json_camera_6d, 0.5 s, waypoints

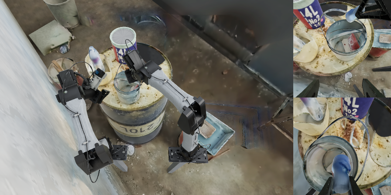R -71 -123 910, -27 -11 96, 90 -38 21, 25. L -214 -41 843, 41 -19 89, 79 56 -24, 68. Camera 1861, 0 -47 -88
{"right": {"position": [-0.071, -0.123, 0.910], "rotation": [-0.338, -0.920, -0.201, 0.902, -0.377, 0.210], "gripper": 0.025}, "left": {"position": [-0.214, -0.041, 0.843], "rotation": [0.455, -0.804, -0.382, 0.792, 0.562, -0.239], "gripper": 0.068}}

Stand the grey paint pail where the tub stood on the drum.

{"right": {"position": [-0.117, -0.139, 0.931], "rotation": [-0.253, -0.948, -0.193, 0.949, -0.282, 0.143], "gripper": 0.000}, "left": {"position": [-0.258, -0.029, 0.808], "rotation": [0.202, -0.879, -0.432, 0.950, 0.283, -0.132], "gripper": 0.090}}
